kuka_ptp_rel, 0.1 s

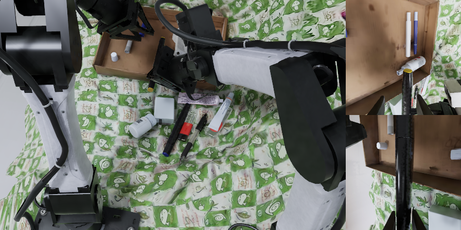R joints 35 104 61 -10 -24 44, 320 125 92, 22 65 -73, 8 -75 -65, 17. L joints 13 117 93 -64 42 10, 410 172 127, 18 -64 -75, -2 -76 65, 35. Camera -118 -2 713, 49 10 -87, 20 -98 0

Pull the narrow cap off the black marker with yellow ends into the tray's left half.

R: PTP_REL {A1 -0.01, A2 0.10, A3 0.30, A4 -0.29, A5 -0.02, A6 0.06}
R: GRIP(10.9)
L: PTP_REL {A1 -1.23, A2 0.32, A3 -0.91, A4 2.08, A5 -0.26, A6 -1.06}
L: GRIP(35.8)
